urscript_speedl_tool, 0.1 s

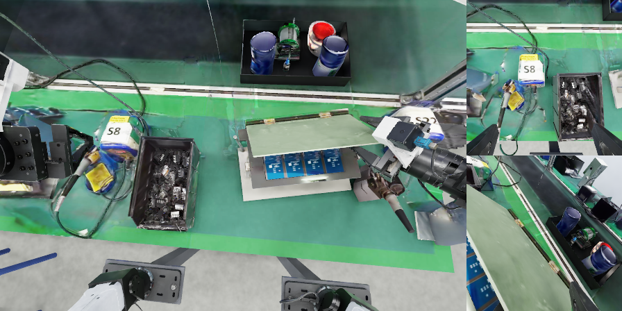R 221 408 150, -66 42 62, 53 -32 78, 52. L -287 313 110, 3 88 47, 100 0 -7, 95. Camera 626, -4 97 25, 100 4 0

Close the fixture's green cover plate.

speedl(in_tool([-0.043, -0.078, -0.031, -0.25, -0.30, -0.61]), a=5) # right
rq_move(129) # right
speedl(in_tool([0.000, 0.000, 0.000, 0.00, 0.00, 0.00]), a=5) # left
rq_move(0) # left
